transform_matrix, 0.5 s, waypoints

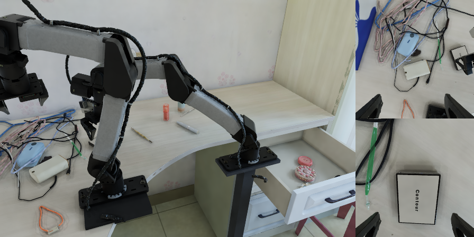R 267 234 62, 14 13 -98, 54 -84 -4, 93. L 147 426 263, 47 11 -87, 24 -97 1, 81. Camera -614 244 605, 82 -29 -50, -33 -94 0
right matrix: 0.829 0.541 0.140 0.267 0.526 -0.840 0.134 0.234 0.190 -0.037 -0.981 0.062; gripper: 0.093
left matrix: 0.847 0.241 0.474 0.147 0.216 -0.970 0.109 0.426 0.486 0.010 -0.874 0.263; gripper: 0.081

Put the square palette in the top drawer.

right matrix: 0.839 0.534 0.107 0.266 0.530 -0.845 0.067 0.231 0.126 0.000 -0.992 0.008
left gripper: 0.082
